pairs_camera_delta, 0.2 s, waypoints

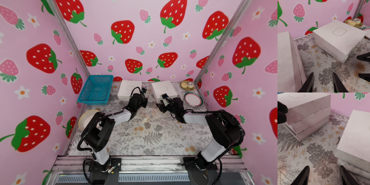R 176 89 841, -58 -27 77, 78 -47 42, 53. L 55 41 812, 49 -36 79, 85 40 -34, 34. Camera 798, 0 -64 -77

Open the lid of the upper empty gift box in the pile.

R: position x=+44 y=+10 z=-1 rotation rx=-3.0 ry=+3.9 rz=+1.3 grip=+3 | L: position x=+33 y=-22 z=+4 rotation rx=+0.0 ry=+2.4 rz=+4.3 grip=+2
